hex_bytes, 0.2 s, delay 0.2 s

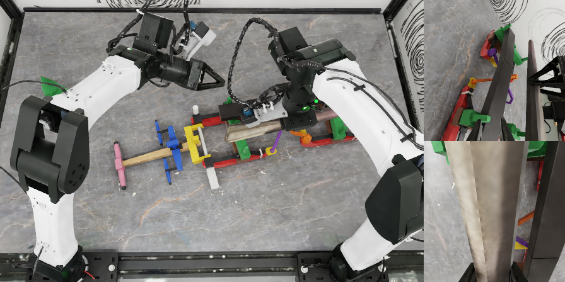R 181 712 324, 1 100 2, -21 -2 98, 32. L 26 705 422, 91 42 -2, 34 -75 -57, 17. Camera 853, 2 93 36, 100 -2 0

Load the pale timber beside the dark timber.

800800800800800800CFF800800800800800800CFE
